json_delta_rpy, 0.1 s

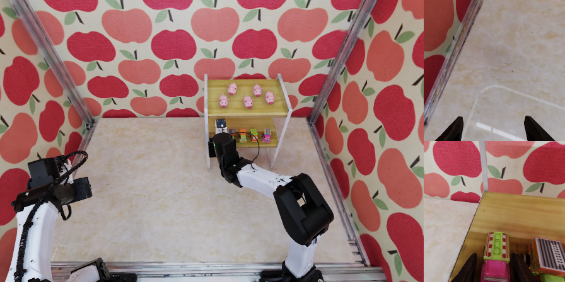R 478 -78 185, 93 12 -36, 13 -99 1, 41. L 260 406 177, 53 17 -83, 33 -95 1, 69. Camera -110 -40 890, 63 -1 -78, -2 -100 0

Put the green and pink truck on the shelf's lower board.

{"right": {"position": {"x": -15.1, "y": -3.3, "z": 1.1}, "rotation": {"roll": -0.1, "pitch": 0.2, "yaw": -0.1}}}
